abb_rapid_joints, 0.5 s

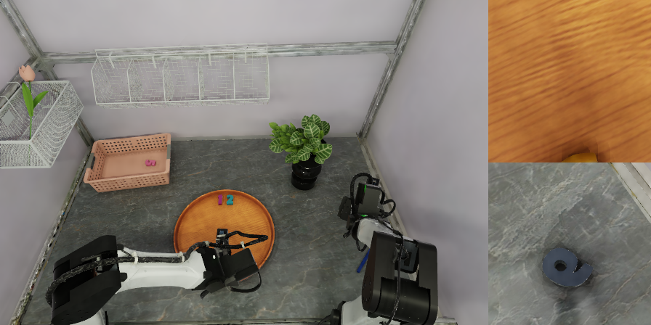R joints -17 86 36 3 8 8, 349 -434 62, 61 -33 -72, -47 -88 0, 76. L joints -70 105 61 -35 -25 -64, 186 2 26, 45 -1 -89, -6 -100 -2, 36. Camera -121 -68 876, 64 0 -76, -2 -100 -2
T_ROB_R: MoveAbsJ [-16.7,85.9,36.4,3.1,7.6,7.9], vmax, fine, tool0;
T_ROB_R: g_MoveTo 75.8;
T_ROB_L: MoveAbsJ [-69.9,105.1,60.7,-34.9,-24.9,-64.1], vmax, fine, tool0;
T_ROB_L: g_MoveTo 36.2;

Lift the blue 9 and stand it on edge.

T_ROB_R: MoveAbsJ [-17.9,98.4,41.3,10.9,6.7,6.9], vmax, fine, tool0;
T_ROB_R: g_MoveTo 76.9;
T_ROB_L: MoveAbsJ [-64.1,88.2,54.8,-28.9,-17.9,-52.6], vmax, fine, tool0;
T_ROB_L: g_MoveTo 35.2;
